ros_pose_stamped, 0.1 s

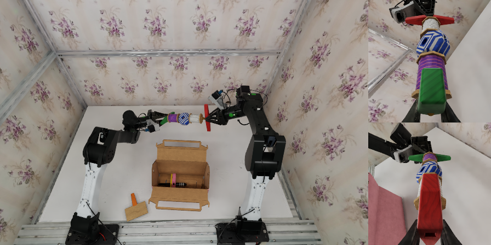R 437 -185 233, 18 84 -52, 86 -39 -33, 26. L 500 20 164, 14 -98 12, -42 -16 -89, 26. Camera -141 -57 885, 65 -1 -76, -1 -100 1
right_pose: {position: {x: 0.4369, y: -0.1851, z: 0.2332}, orientation: {x: -0.773, y: -0.402, z: -0.313, w: 0.379}}
right_gripper: {position: 0.0258}
left_pose: {position: {x: 0.5003, y: 0.0203, z: 0.1641}, orientation: {x: 0.194, y: -0.636, z: 0.737, w: 0.119}}
left_gripper: {position: 0.0258}

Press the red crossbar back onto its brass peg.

right_pose: {position: {x: 0.4371, y: -0.1815, z: 0.2322}, orientation: {x: -0.772, y: -0.402, z: -0.312, w: 0.380}}
right_gripper: {position: 0.0000}
left_gripper: {position: 0.0000}
